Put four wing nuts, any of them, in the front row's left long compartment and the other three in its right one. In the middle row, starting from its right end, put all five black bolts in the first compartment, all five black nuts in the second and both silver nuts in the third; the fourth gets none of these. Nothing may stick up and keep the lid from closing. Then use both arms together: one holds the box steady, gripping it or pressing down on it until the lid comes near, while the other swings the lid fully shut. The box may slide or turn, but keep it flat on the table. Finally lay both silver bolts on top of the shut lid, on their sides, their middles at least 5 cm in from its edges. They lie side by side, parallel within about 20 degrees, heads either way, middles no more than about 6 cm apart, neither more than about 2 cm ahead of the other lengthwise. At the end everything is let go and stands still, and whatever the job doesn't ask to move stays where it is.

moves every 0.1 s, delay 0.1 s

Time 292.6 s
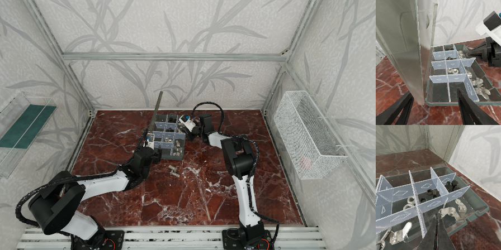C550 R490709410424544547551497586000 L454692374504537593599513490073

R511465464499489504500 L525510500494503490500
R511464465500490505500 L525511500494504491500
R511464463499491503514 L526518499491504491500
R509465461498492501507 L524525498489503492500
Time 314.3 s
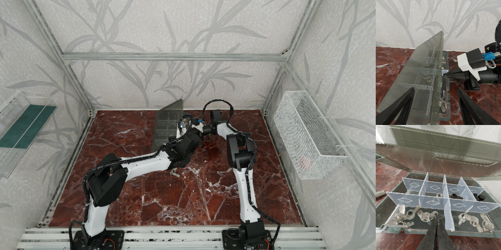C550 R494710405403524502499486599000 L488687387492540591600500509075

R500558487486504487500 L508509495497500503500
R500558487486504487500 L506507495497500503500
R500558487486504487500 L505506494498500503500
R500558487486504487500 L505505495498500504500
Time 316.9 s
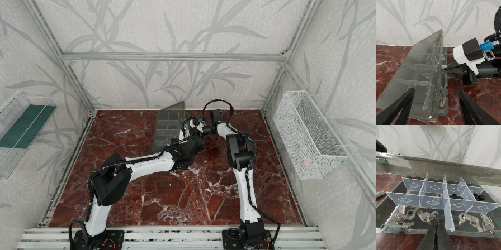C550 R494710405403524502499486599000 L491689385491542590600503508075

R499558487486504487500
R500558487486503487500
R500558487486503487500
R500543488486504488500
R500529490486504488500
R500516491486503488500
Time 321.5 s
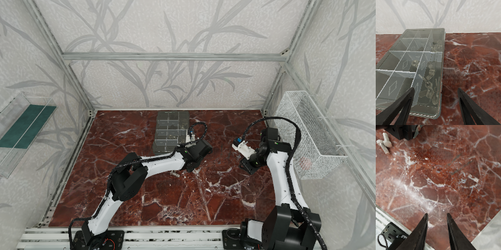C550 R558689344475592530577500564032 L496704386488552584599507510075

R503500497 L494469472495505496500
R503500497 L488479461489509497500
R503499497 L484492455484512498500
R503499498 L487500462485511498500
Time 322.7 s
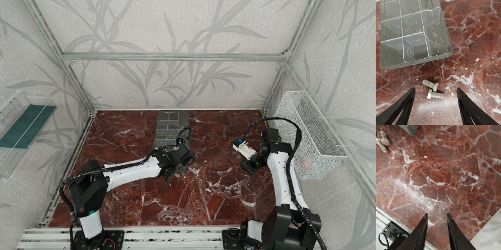C550 R559689344476593530578500563032 L483704357509583555597505476073

L488513471486511500500
L489511473487510499500
L491508477489508499500
L492505481491507498500
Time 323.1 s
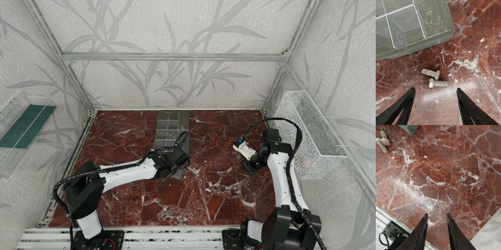C550 R559688343476592530578500563032 L480708351512589544595504468073

L493505485493505498500
L494505488495504498500
L496505490496503498500
L497505492497503497500
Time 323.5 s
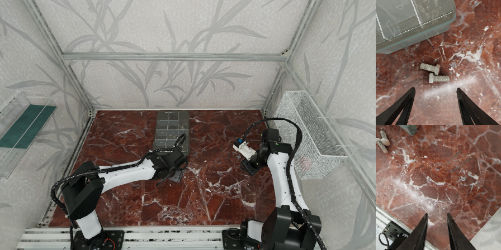C550 R559688343476592530578500563032 L478711348512591540594503465073

L499505493497503497500
L499504494498503497500
L500501495498502497500
L500500496498502497500
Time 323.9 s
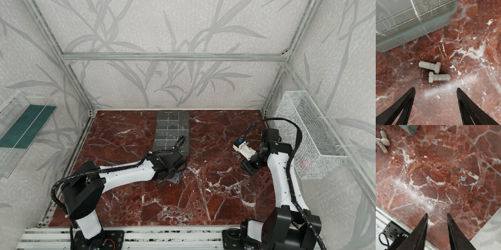C550 R559688343476592530578500563032 L478713348512591539593503464072

L499499496498501497500
L499499496498501497500
L499499496498501497500
L499499495498501497500
L499499495498501497500
L499498496499501498500
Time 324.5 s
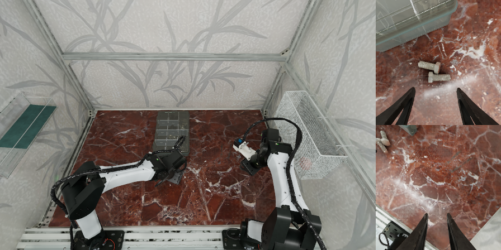C550 R559688343476592530578500563032 L478714347513592538593502464072

L500496497499501497500
L500496497
L500496497
L500496497
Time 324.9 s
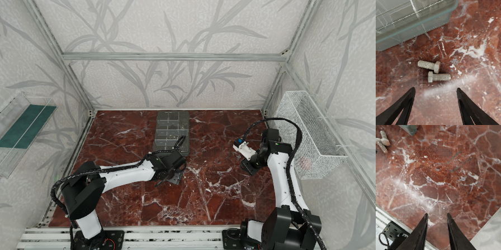C550 R559688343476592530578500563032 L478714347513592538593502463072

L500496497
L500496498
L500498499
hold
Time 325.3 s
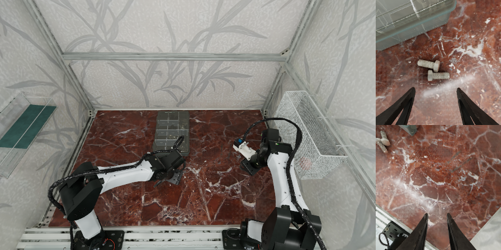C550 R559688343476592530578500563032 L478713347515591537593500463072

hold
hold
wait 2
L502505501
L503510502
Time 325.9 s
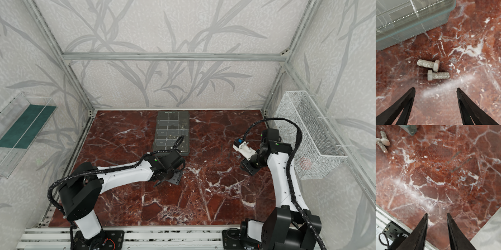C550 R559688343476592530578500563032 L478713347515592537593499463072

L504514504
L504519505
L503519504
L502521503
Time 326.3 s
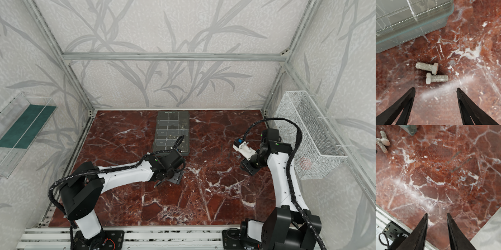C550 R559688343476592530578500563032 L479714348517591539593498463072

L501520503499500503500
L502520504
L500518503
L500518502
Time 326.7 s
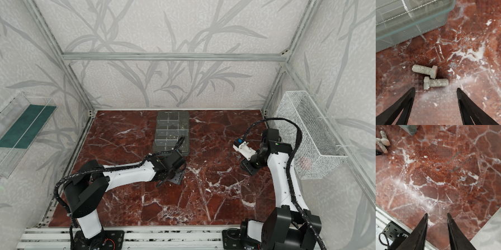C550 R559688343476592530578500563032 L480717349517591538593498463072

L499518502
L499520502
L499520502498500503500
L499517502498500503500
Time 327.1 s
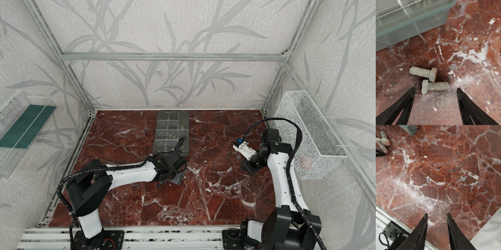C550 R559688343476592530578500563032 L480719350517591539593499463072

L499514501
L499511500
L499511499
L499511499
L499511499
L499511499
L499511499
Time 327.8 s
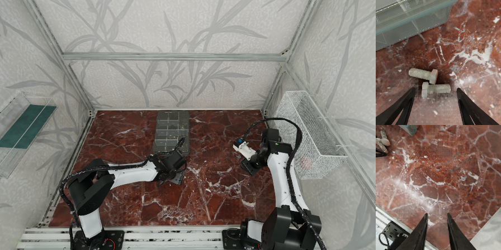C550 R559688343476592530578500563032 L480720350517591539593499463072

L499509499
L500505500
hold
hold
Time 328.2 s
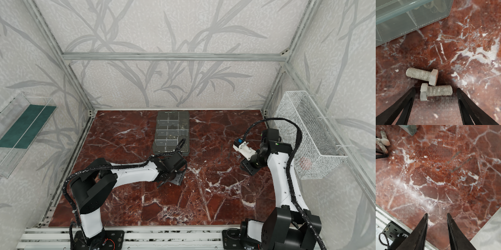C550 R559688343476592530578500563032 L480722350515591537593500463072

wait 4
L500502500500500500460
L500502500500500500460
L498502499500500501460
L499502499500500500460
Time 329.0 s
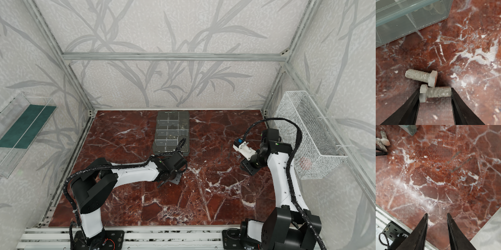C550 R559688343476592530578500563032 L480722350516591538593500463050

L498502499500500501460
L499502499500500501460
L498502499
L498502499
L498502499
L498502499
L498502499
L498502499
L498502499
L498502499
L499501499
L499502499
L499501499
L499501499
L499501499
L499501498
L498501499
L498502499
L498502499
L498501499
L499502499
L499501498
L499501498
L498501499
L498502499
L498501499
L498501498
L490492490497502505490
L481483481494505510490
L483460482495510509490
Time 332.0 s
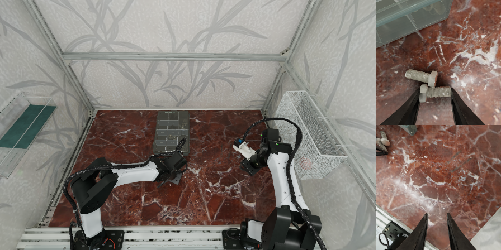C550 R559688343476592530578500563032 L480722350514592537592501462050

L488437485498514506490
L498426513502515500490
L506423538505515495490
L502444549504513496490
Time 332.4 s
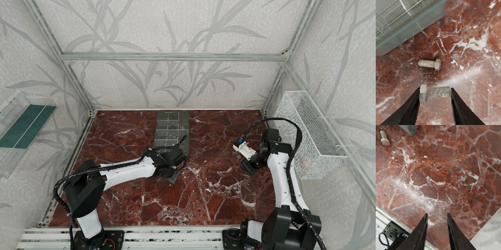C550 R559688343476592530578500563032 L478707352513593534587505450050

L496467545502511499490
L496487537499512502490
L499494521498510502490
L501489525500509500490
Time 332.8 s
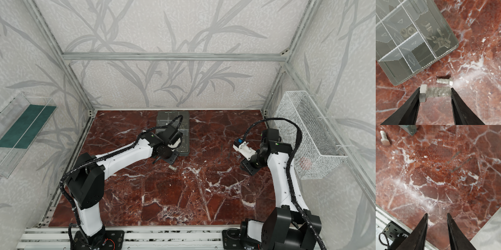C550 R559688343476592530578500563032 L475703367514593533583507444050

L502483531501509499490
L503481542502509498490
L501484532502506497490
L501486529502506498490
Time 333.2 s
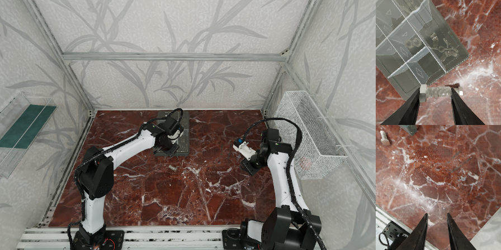C550 R559688343476592530578500563032 L475702379515593533579509440050

L502485530502506498490
L506483541504506496490
L503483533504504496490
L501486532504503497490
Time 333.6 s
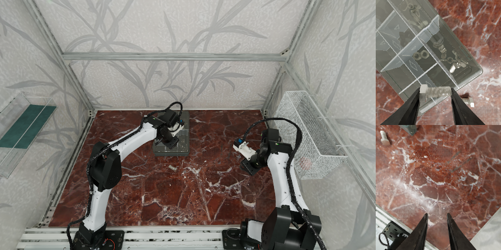C550 R559688343476592530578500563032 L474703390515593533577510437050

L503486531503503497490
L505486534504504496490
L503486523503503496490
L501488516503502497490
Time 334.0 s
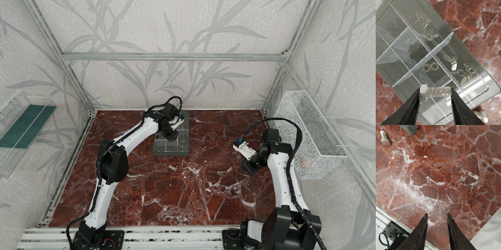C550 R559688343476592530578500563032 L474704400516593534576511436050

L504488514503502496490
L507487517504502496490
L505488517504501496490
L503487514503501496490
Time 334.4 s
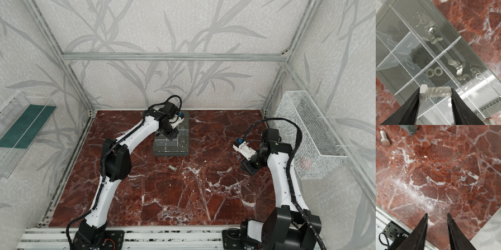C550 R559688343476592530578500563032 L474706403516592535575512435050

L503487510503500496490
L503489509503500496490
L503492508503500496490
L503495509503500496490
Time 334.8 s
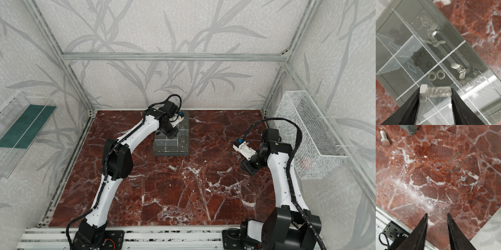C550 R559688343476592530578500563032 L474706405516592535575511435050

L503495509503500496490
L504495508503500497490
L504495507502500497490
L504495507502500497490
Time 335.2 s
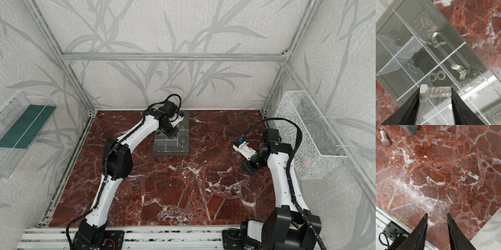C550 R559688343476592530578500563032 L474706405517592535575511435050

L504495506502500497490
L503495505502500497490
L503495505502500497490
L503495505502500497490
L503495505502500497490
L503495505502500497490
L503495505502500497490
L502495504
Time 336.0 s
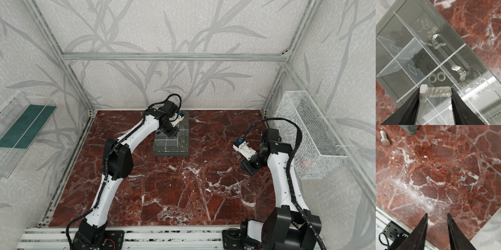C550 R559688343476592530578500563032 L475706406518592536575511435050

L501495503
L501496502
L501496501
L501496500
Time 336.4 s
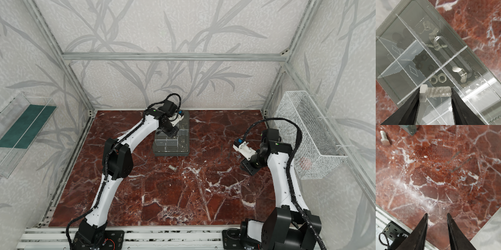C550 R559688343476592530578500563032 L475706407518591537576511436050

L501496500
R492502507501503499500 L501496500500500499514
R484504514503507498500 L501496500500500499509
R471507515503505498505 L501487499500501499508
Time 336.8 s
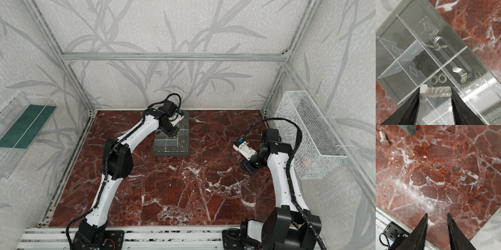C550 R558689344478593530579499561032 L474706407518591537576511436059

R463508515502502498505 L502479497
R461507514502500498500 L501470496
R474505513 L501474494
R474508512501500499505 L493472488499501498500
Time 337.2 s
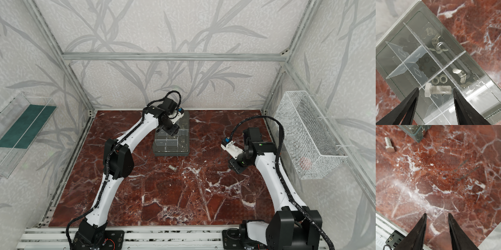C550 R545691346478593531577497564037 L475700409520590540576512436059

R470511511500499499505 L486473482499502498500
R460512511500496499500 L481463479501502497500
R469510510 L486451487505502495500
R471508511500499499500 L485445486508501494494
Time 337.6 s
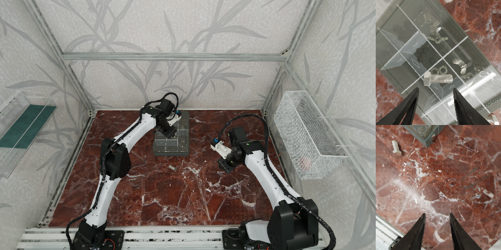C550 R534694347477593527573498568041 L469701403518593533575509435059

R468507512501498499500 L481455480506501494494
R460508512501496499500 L473467469502501496500
R465503514503496500500 L479471477502501496500
R467499517504497500500 L479470478503501496488
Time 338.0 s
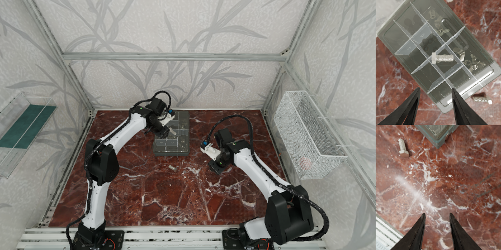C550 R525699347478595522570500572041 L461696396519593533576507436054

R465499517504497500500 L478472476503501496488
R459501517503496500500 L473474469502501497494
R466501514503497500500 L478472475503501497500
R468501514503497500500 L478472476504501496491
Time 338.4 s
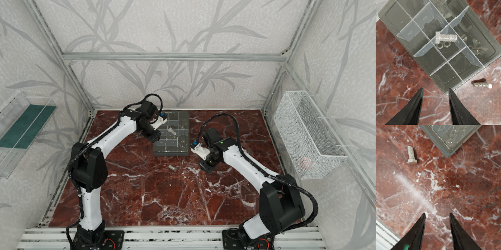C550 R515700349477595521566499575041 L452694388519593531577506436043

R468500514503497500500 L478475474503502496491
R463501514503496500500 L472478468501502497495
R468501513503497500500 L478477474502502497500
R470501512502498501500 L479478472501502497500
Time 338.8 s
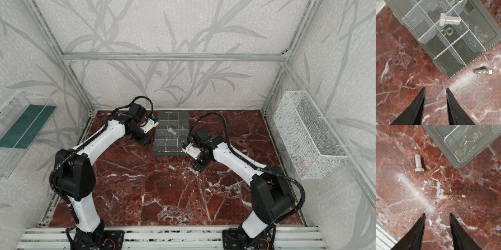C550 R507702351478596519562499578041 L443692381519593531578505437035

R470501512502498501500 L478482467499502497500
R466502512503497501500 L473485461498502498500
R470502510503497500500 L478485466498502498500
R472502510503497500500 L478484466499502498500
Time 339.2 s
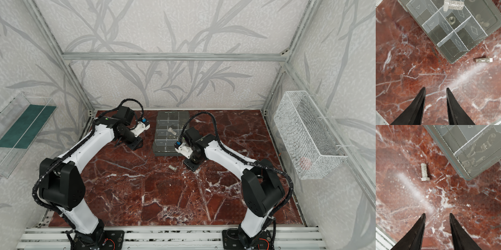C550 R499704352477596518560499580041 L434690373520593530578503438035

R472502511503497501500 L477485465499502497500
R470503511502497501500 L471487460498501498500
R473503509502497501500 L477486466
R474503508502497501500 L478485467499501498500
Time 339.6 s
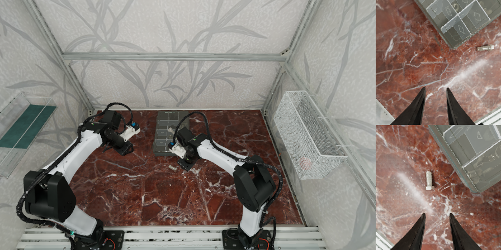C550 R493705354477596517557499582041 L425687366520593530579503439035

R475504508502498501500 L476487466499501497500
R473505509502497501500 L470488462499500497500
R477504508502498501500 L479488467
R480506507502498501500 L484491470500502498500
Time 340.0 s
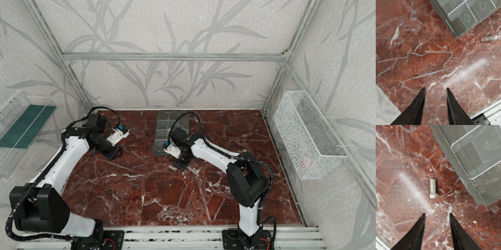C550 R488708354477596516555500583041 L414685358519593531582502442035

R481505507502498501500 L487494472499502498500
R481506507502498501500 L485497472499501497500
R481505507503498501500 L486495475
R484504506503498501500 L494495479500502497500
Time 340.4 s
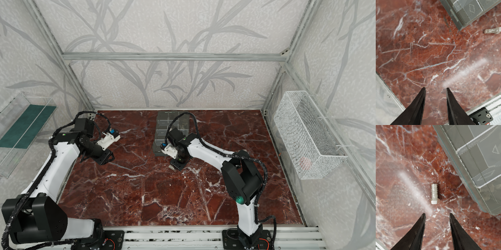C550 R485710355477596515554500584041 L407685353519593531583502444035

R485503506503499501500 L500498482499503497500
R486503507503499501500 L503501483499502497500
R487503506 L502502484499502498500
R487504506 L502501485
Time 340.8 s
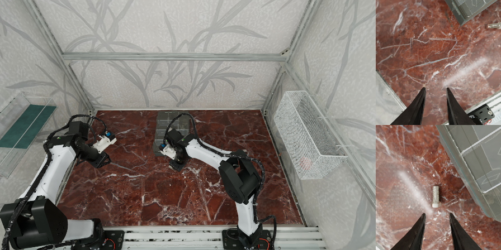C550 R484711355478596515554500584041 L405687350519594529582501443035

R487504506 L502499488
R488505505 L501499489501501498500
R488505505 L501499491502501497500
R489503505 L503497492502501497500
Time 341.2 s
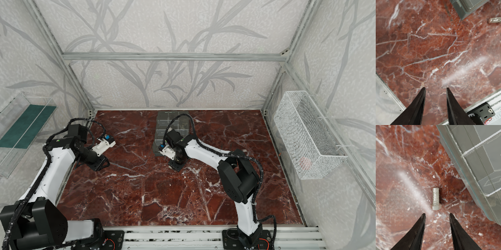C550 R483712355477596515554499584041 L404689348519594528583500444035

R490503504 L505495494502501498500
R490503504 L506492495502501498500
R491503504 L506492495502501498500
R491503503 L506492494502501498500
R491502503 L506492494502501498500
R491502503 L506492494502501498500
R491502503 L506492495502501498500
R491502503 L506493495502501498500
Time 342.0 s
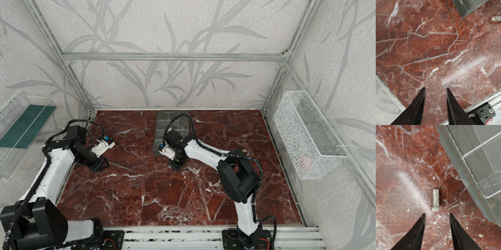C550 R483712356477596515554499584041 L404690348519594529583500444035

R491502503 L506494495501501498500
R492501503 L506496495
R494499504 L506496495
R497498504 L506496495
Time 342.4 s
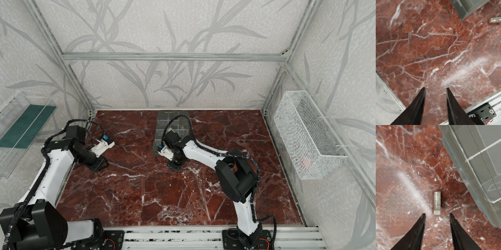C550 R481713356477596516553498585041 L404689348519594530583501444035

R498498503 L505497495
L504497495
L503498495
L503500496
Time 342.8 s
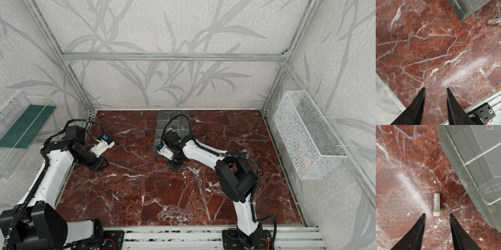C550 R481713356477596517553498585041 L404688348520593531583501444035

L503500496
L502500496
L502500496
L502500496
L502500496
L502500496
L502500496
L503500496
R499506499499501500500 L502500496
R497511499 L502500497
R496515500499502500500 L502500497
R495517500 L502500497
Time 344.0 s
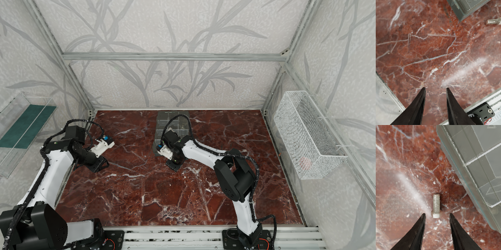C550 R480715357477596516554499584041 L404688348521593530583500444035

R496513500 L501500497
R497513499 L501500498
R498513499 L501500498
R499514498 L502500498
